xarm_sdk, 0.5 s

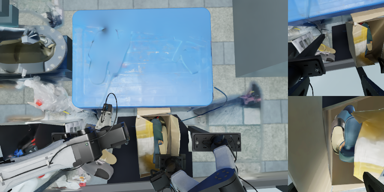R -90 -112 -99, 9 2 -100, 1 100 2, 92. L 52 149 110, 0 1 -100, -15 -99 -1, 88. Camera 157 -5 858, 5 1 -100, 0 -100 -1
right.set_servo_cartesian([-90.3, -112.0, -98.8, 178.9, 5.0, 179.1])
right.set_gripper_position(849)
left.set_servo_cartesian([52.2, 148.9, 110.1, -179.7, 0.3, -8.6])
left.set_gripper_position(808)

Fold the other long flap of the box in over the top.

right.set_servo_cartesian([-75.9, -41.3, -117.9, 181.8, 0.9, 184.0])
right.set_gripper_position(847)
left.set_servo_cartesian([52.2, 148.8, 110.2, -179.7, 0.3, -8.6])
left.set_gripper_position(812)
